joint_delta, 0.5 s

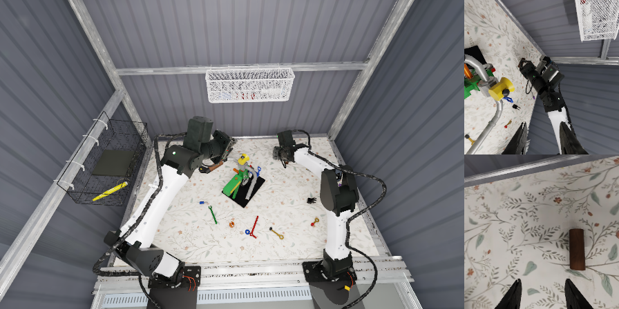R joints 15 123 96 -28 11 22, 536 -195 90, 60 -3 -80, -16 -98 -8, 44. L joints -28 87 103 -47 15 -74, 353 65 385, 61 -61 -50, 25 -45 86, 34. Camera -118 74 898, 64 -1 -77, -3 -100 -1

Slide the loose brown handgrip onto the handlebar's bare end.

R452557577415492452499 L500500500500500500501
